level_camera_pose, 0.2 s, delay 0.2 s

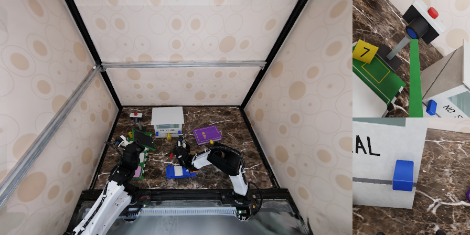R 39 825 474, -5 29 95, 99 -9 8, 43. L -234 682 389, -15 37 92, 71 -61 36, 9. Camera 887, 0 76 64, 100 0 0
R510706369495529595599491508043 L441671347485537592571439536009

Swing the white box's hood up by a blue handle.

R507699371495521598600500505042 L441671347485537592571439536001
